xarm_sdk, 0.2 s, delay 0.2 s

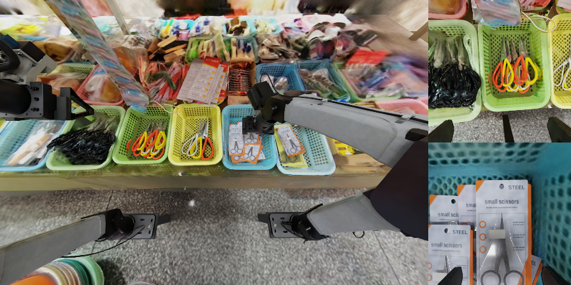R 361 -185 100, 32 -3 -95, -4 -100 2, 75. L 277 353 329, 47 -2 -88, -2 -100 2, 92. Camera 54 -11 575, 46 0 -89, -1 -100 -1
right.set_servo_cartesian([361.2, -184.7, 99.8, 178.8, -18.7, -2.0])
right.set_gripper_position(692)
left.set_servo_cartesian([276.8, 352.5, 328.5, 179.0, -27.8, -0.5])
left.set_gripper_position(850)

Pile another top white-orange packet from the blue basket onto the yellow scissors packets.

right.set_servo_cartesian([368.6, -183.7, 101.3, 178.9, -19.1, -2.0])
right.set_gripper_position(693)
left.set_servo_cartesian([276.9, 352.5, 328.7, 179.0, -27.9, -0.5])
